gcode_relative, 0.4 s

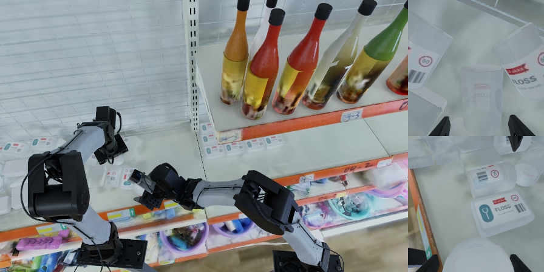R 199 252 47, 17 80 -57, 98 -22 -1, 72. L 324 382 62, 21 19 -96, 61 -79 -2, 60. Camera -112 27 885, 55 2 -83, 7 -100 2

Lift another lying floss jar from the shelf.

T1 G91 G1 X-2.0 Y-7.7 Z7.5 A0.1 B-0.1 C-0.1 S72.2
T2 G91 G1 X-3.0 Y0.3 Z-2.0 A-0.3 B0.8 C0.4 S59.9
